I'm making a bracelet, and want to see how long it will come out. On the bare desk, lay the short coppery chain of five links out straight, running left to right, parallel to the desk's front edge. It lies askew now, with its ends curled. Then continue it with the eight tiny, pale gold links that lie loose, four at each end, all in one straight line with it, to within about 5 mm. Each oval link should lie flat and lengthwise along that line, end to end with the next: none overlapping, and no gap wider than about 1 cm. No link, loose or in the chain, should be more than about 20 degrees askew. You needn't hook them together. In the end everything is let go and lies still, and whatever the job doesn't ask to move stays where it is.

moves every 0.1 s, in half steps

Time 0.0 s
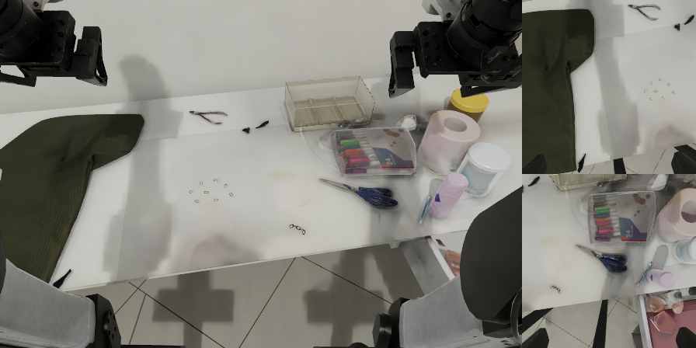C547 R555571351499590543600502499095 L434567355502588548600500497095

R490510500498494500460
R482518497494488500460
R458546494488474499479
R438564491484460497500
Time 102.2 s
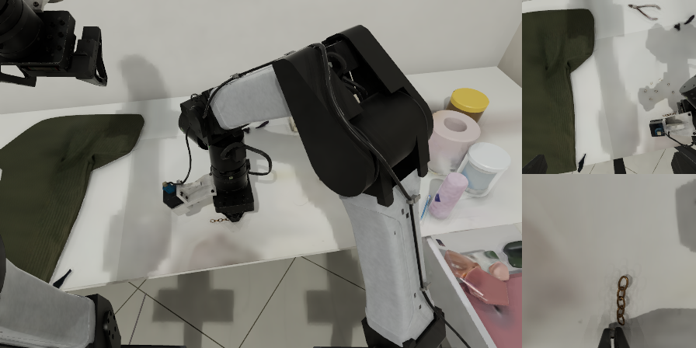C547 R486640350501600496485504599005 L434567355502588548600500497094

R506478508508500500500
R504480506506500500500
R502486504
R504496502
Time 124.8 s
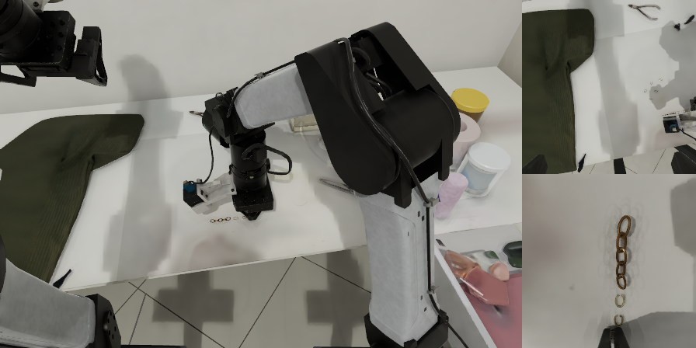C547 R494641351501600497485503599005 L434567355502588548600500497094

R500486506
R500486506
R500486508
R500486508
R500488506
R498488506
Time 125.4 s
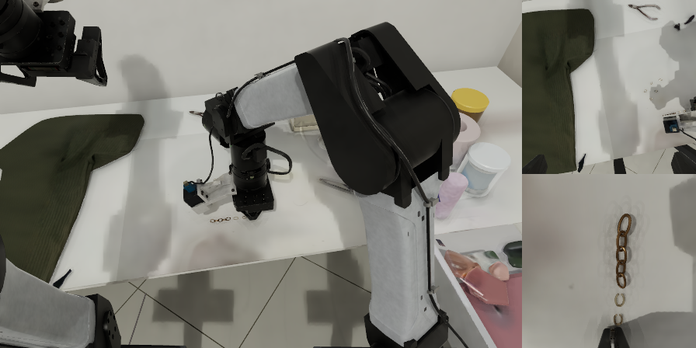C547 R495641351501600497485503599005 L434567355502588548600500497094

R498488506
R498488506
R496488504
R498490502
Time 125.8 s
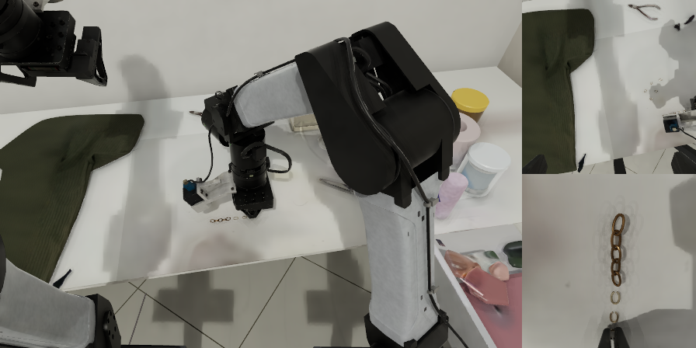C547 R494640352501600498485502599005 L434567355502588548600500497094

R498492500
R500494500
hold
hold
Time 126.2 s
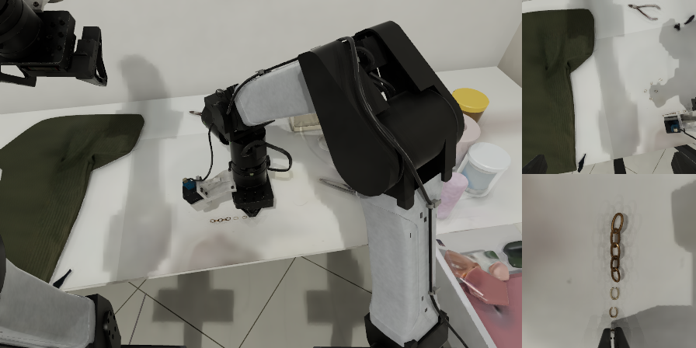C547 R494639352501600499485501599005 L434567355502588548600500497094

hold
hold
R498502500500500500520
R498502500500500500520
R498500500500500500511
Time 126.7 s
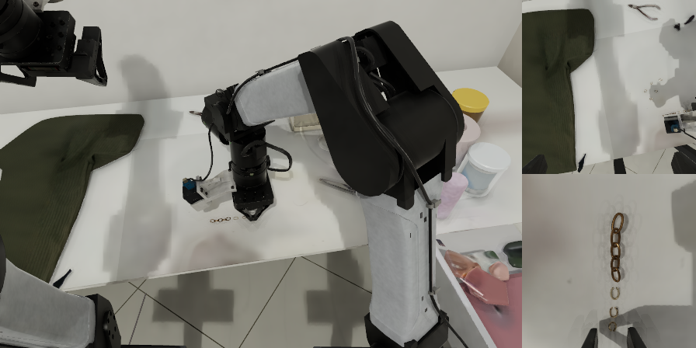C547 R494639352501600499485501599023 L434567355502588548600500497094

R500498500
R496480506500502500500
R492460510500504500500
R464448542500516500500
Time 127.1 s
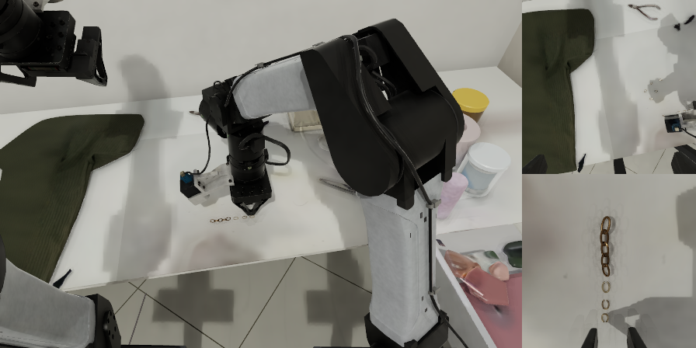C547 R493635354500600500486500599023 L434567355502588548600500497094

R443448569498526500500
R424478592494534498500
R424520590486538493500
R443562557480538489500
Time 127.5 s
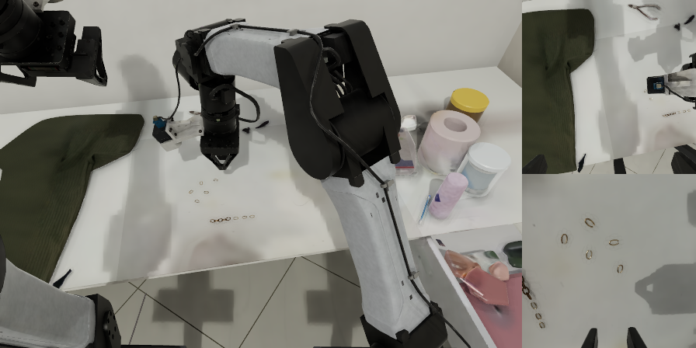C547 R479626375495600507501493600023 L434567355502588548600500497094

R460582532480540489500
R486580499482532489500
R496572490488526491500
R501560486490518494500
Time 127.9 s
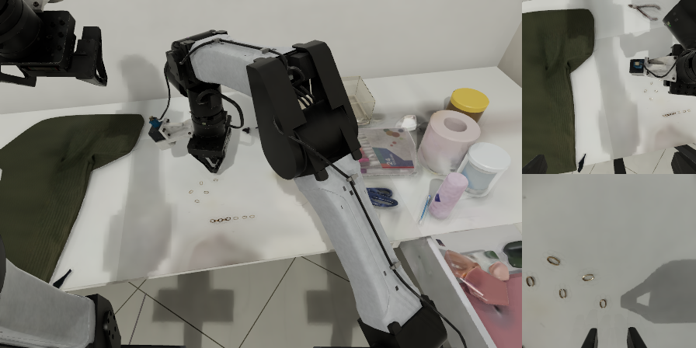C547 R475633378499600502515498599023 L434567355502588548600500497094

R500558490492512496500
R498556492494506496500
R498556492494504496500
R498554490494502496500
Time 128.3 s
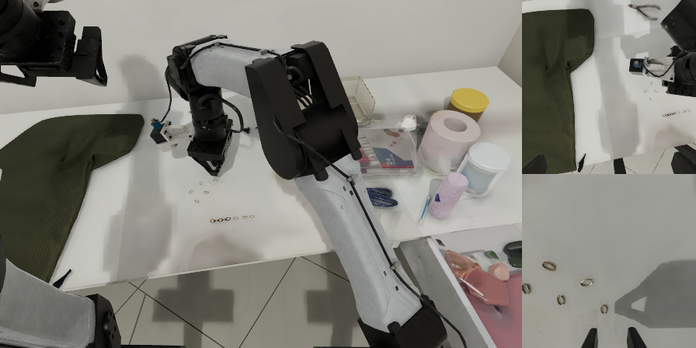C547 R475635378499600502518499598023 L434567355502588548600500497094

R498548492494502496500
R498546490494500496500
R498544492494500496500
R500544490494500496500
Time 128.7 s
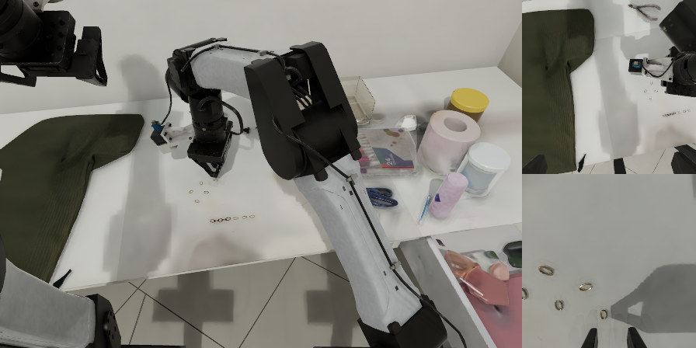C547 R475637377499600502518499598023 L434567355502588548600500497094

R500538490494500496500
R500526492
R500510500
hold
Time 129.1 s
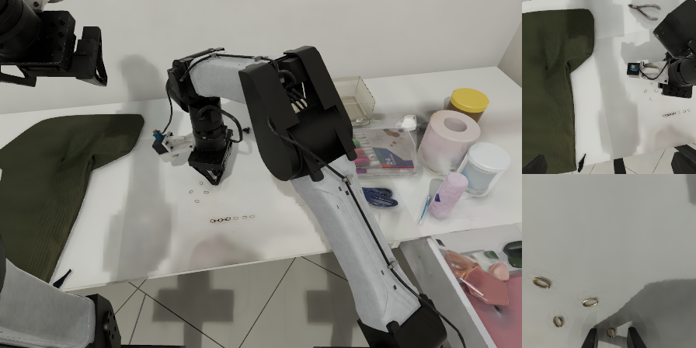C547 R476641376501600499518501598023 L434567355502588548600500497094

hold
R500504500500500500482
R500504500500500500482
R500504500500500500492
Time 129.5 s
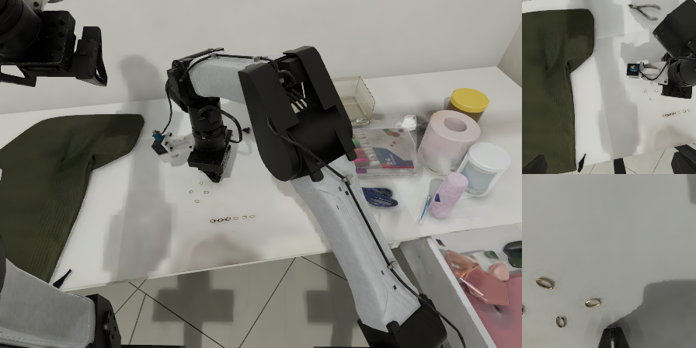C547 R475641376501600499518501598005 L434567355502588548600500497094

R502504502
R502502502
R502500502
R506480498
R508458494500496500500
R537440470504486502500
R563420445510476506500
R594418412510466504500
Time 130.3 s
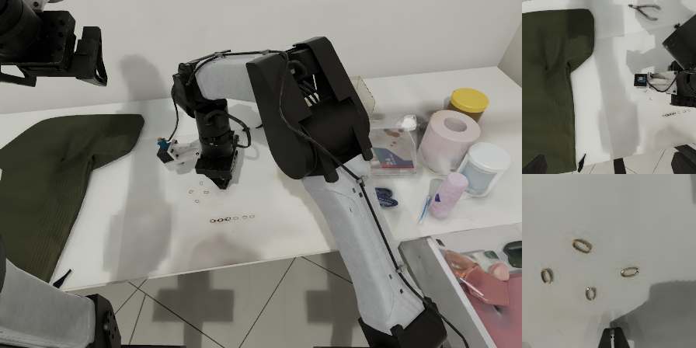C547 R482639367502600496512503599004 L434567355502588548600500497094

R604422415514462509500
R583456440516460511500
R564492457514458509500
R531514483510464506500
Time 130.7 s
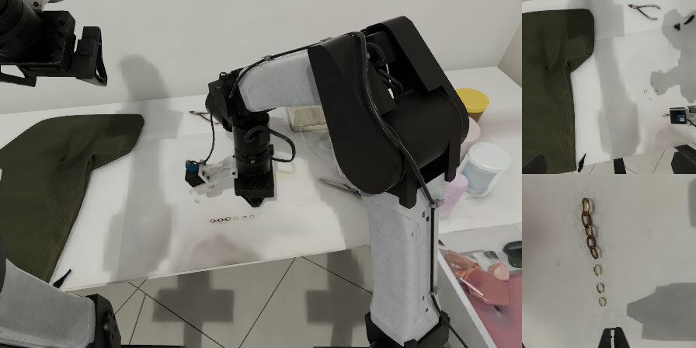C547 R497636353502600497496503600004 L434567355502588548600500497094

R512520497506470504500
R501504512508480504500
R502500510506488504500
R506500504502492502500
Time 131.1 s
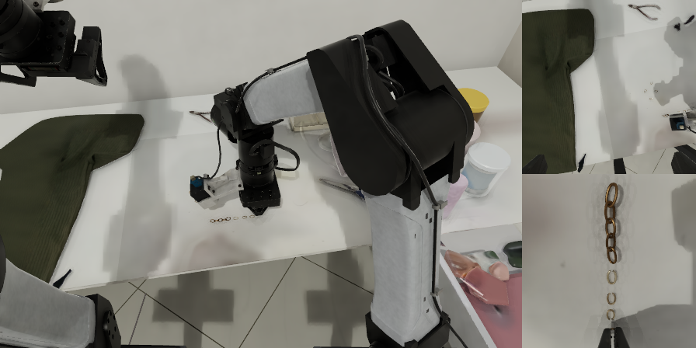C547 R497639353501600499487501599004 L434567355502588548600500497094

R508498500
R506494500
R506494500
R506492500
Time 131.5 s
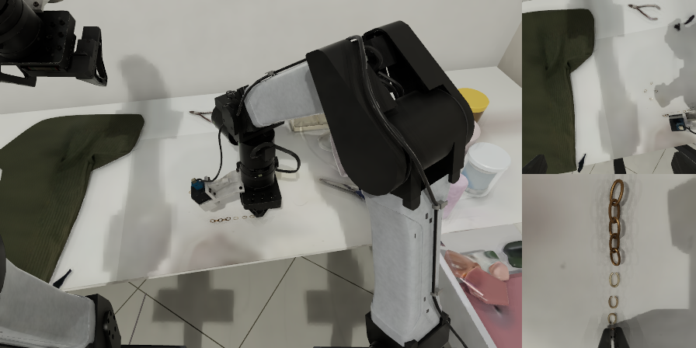C547 R498640353500600499486501599004 L434567355502588548600500497094

R506490502
R506490500
R506490500
R504490500
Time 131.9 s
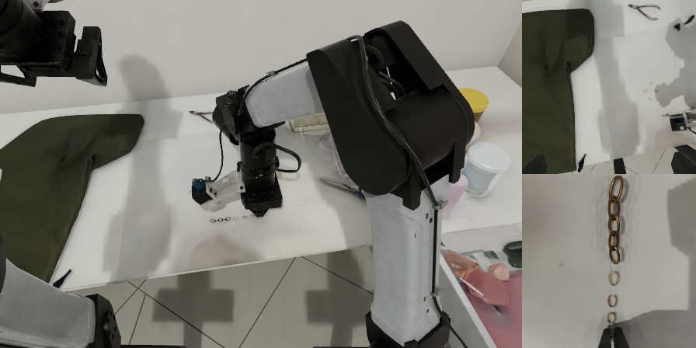C547 R498640353500600499485501599004 L434567355502588548600500497094

R504490500
R502490498
R500490500
R498490500
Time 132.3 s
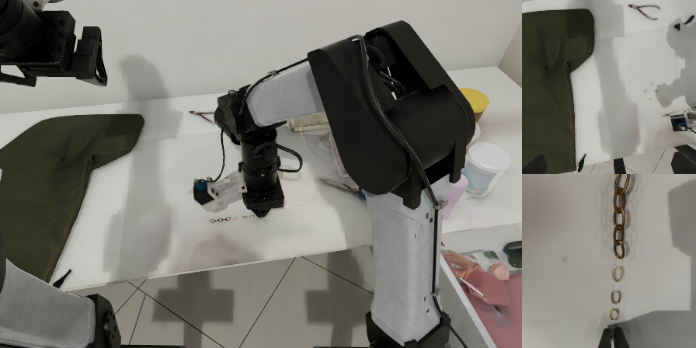C547 R499640352501600498484502599004 L434567355502588548600500497094

R498490502
R496492504
R496492504
R496482506
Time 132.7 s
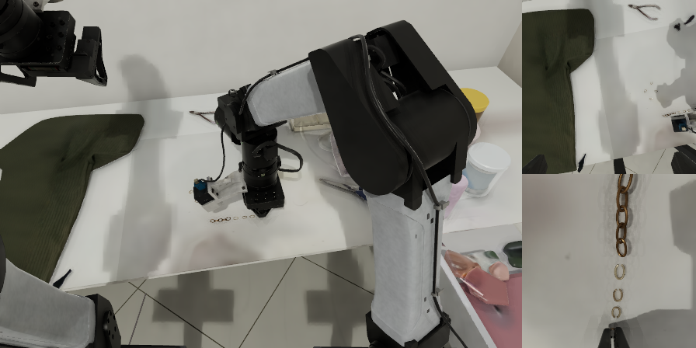C547 R499640352501600498484502599004 L434567355502588548600500497094

R496472506
R496478506
R496488504
R500506500
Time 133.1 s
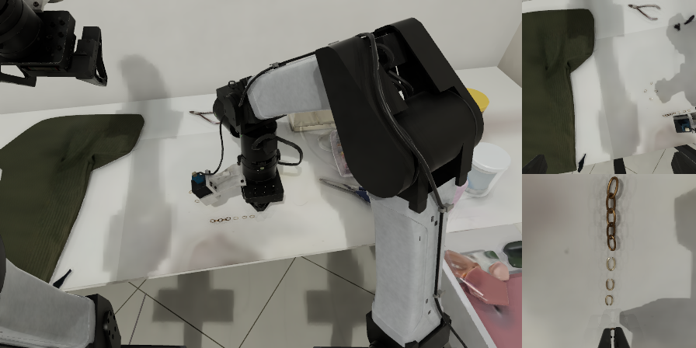C547 R498637353500600500484500599004 L434567355502588548600500497094

R500516500
R500518500
R498520500
R500520500
R500520498
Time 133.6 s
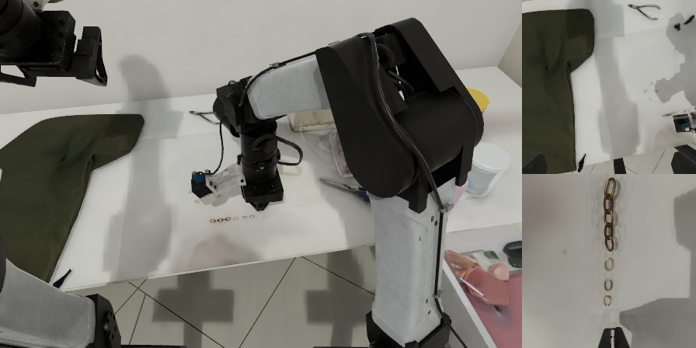C547 R498637354500600500484500599004 L434567355502588548600500497094

R500520496
R502520496
R502520496
R502518496
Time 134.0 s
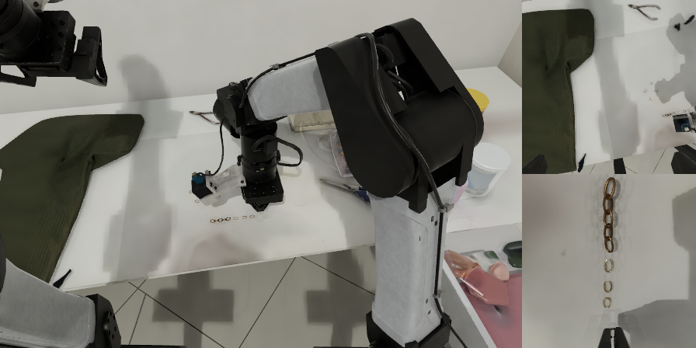C547 R498637354500600501484499599004 L434567355502588548600500497094

R500516496
R500512498
R500508498
R500504498
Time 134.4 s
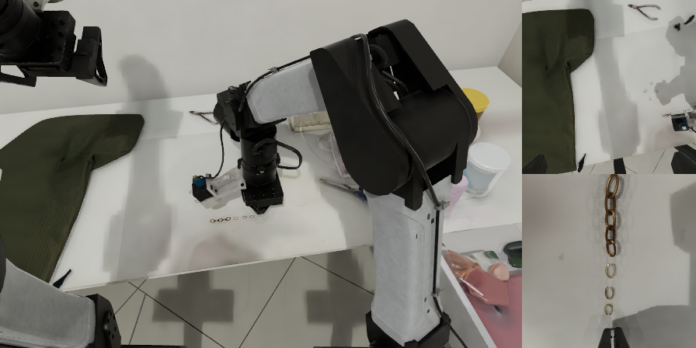C547 R498639353500600500484500599004 L434567355502588548600500497094

hold
hold
R500502498500502500520
R500504498500502500520
